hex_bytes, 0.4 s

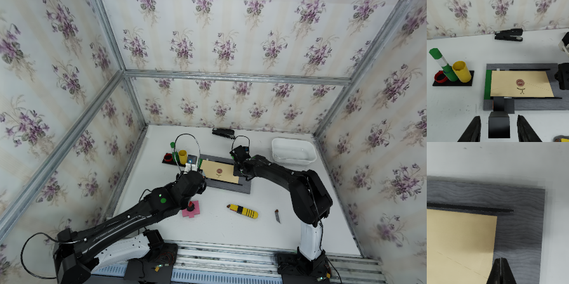R 161 826 509, 6 88 47, 99 0 -12, 0. L -65 657 392, 18 50 85, 98 -1 -20, 39. Camera 889, 1 76 65, 100 -1 0

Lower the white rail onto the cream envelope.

800800800800800800FFF7FC8028007FE7F87FEB0E
